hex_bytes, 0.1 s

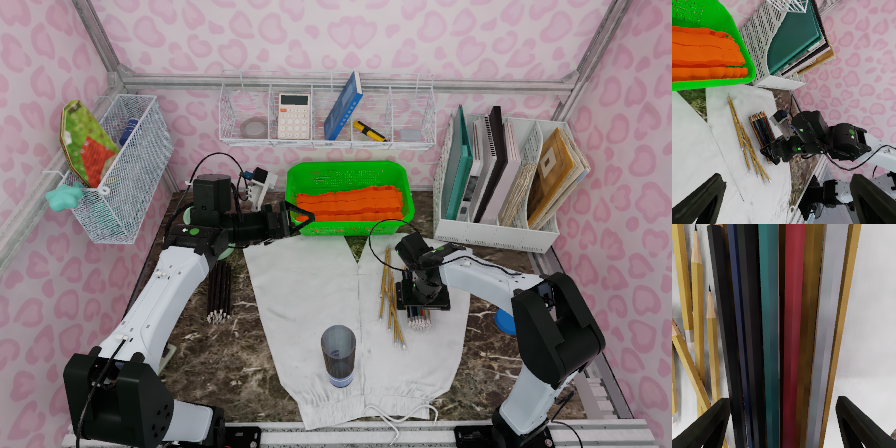R 203 840 432, 2 99 15, 100 -2 -2, 79. L -77 570 481, 86 34 38, 49 -77 -41, 92. Camera 876, -1 77 64, 100 1 0

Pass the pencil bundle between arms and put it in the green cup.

80080280A7ED804801293800800800800800800013
